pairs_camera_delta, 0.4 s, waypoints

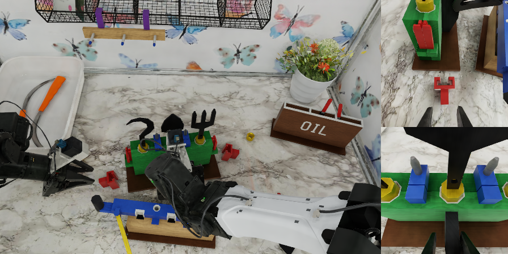R -39 97 688, -21 -25 94, 97 -13 19, 29. L -246 114 681, 76 24 60, 21 79 -57, 29. Camera 698, 6 -59 -80

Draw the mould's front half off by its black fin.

R: position x=+4 y=-1 z=+1 rotation rx=+0.3 ry=+0.8 rz=+0.3 grip=+1 | L: position x=+0 y=+0 z=+0 grip=+1
